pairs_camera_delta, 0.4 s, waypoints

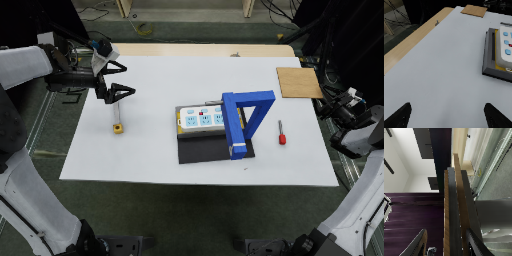R 453 -130 706, -45 -79 41, -1 46 89, 50. L -198 -147 600, 80 -9 59, 41 81 -42, 94. Camera 574, -1 -46 -89

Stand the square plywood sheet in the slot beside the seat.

R: position x=-4 y=+1 z=+1 rotation rx=-0.4 ry=-0.3 rz=+0.1 grip=+1 | L: rotation rx=+0.1 ry=-0.1 rz=+0.0 grip=+1
